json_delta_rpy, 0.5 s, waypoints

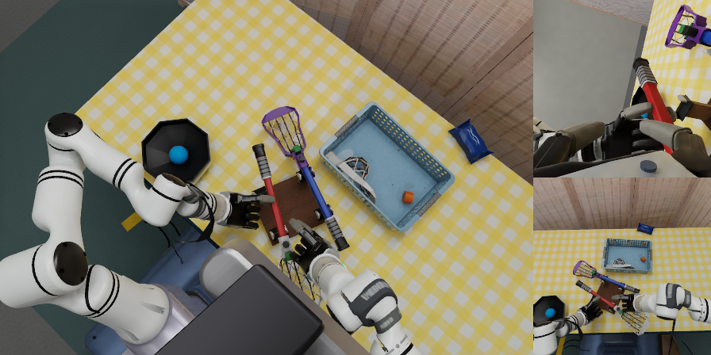R 336 12 216, 25 96 -15, 22 -21 -95, 32, tips -10 73 129, -9 128 136, -15 89 80, -33 88 75, -52 93 72. L 350 86 146, 78 -62 -2, 2 5 -100, 20, tips -7 79 128, -5 124 136, 5 90 80, 22 91 75, 41 97 72. Camera 210 -18 1110, 17 16 -97, 67 -74 0

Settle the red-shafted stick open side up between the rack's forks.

{"right": {"position": {"x": 0.2, "y": -0.2, "z": 0.1}, "rotation": {"roll": 0.1, "pitch": -0.1, "yaw": 0.0}, "grip": 0.39, "thumb": {"thumb_x": 0.0, "thumb_y": 0.7, "thumb_z": -0.2}, "index": {"index_x": 0.0, "index_y": -0.7, "index_z": -0.2}, "ring": {"ring_x": 0.0, "ring_y": 0.0, "ring_z": -0.2}}, "left": {"position": {"x": -5.0, "y": 7.8, "z": -16.5}, "rotation": {"roll": -2.4, "pitch": 0.2, "yaw": 6.7}, "grip": 0.00, "thumb": {"thumb_x": 0.0, "thumb_y": -0.1, "thumb_z": 0.0}, "index": {"index_x": 0.0, "index_y": -0.3, "index_z": -0.1}}}
